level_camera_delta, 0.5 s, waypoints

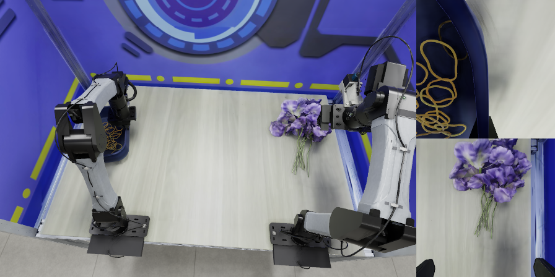R 370 569 383, 3 89 45, 100 -1 -5, 92. L -335 812 520, -6 100 -8, 98 7 16, 5. Camera 873, 0 87 50, 100 0 0

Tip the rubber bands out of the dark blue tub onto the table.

R500500500 L499478509505501500495
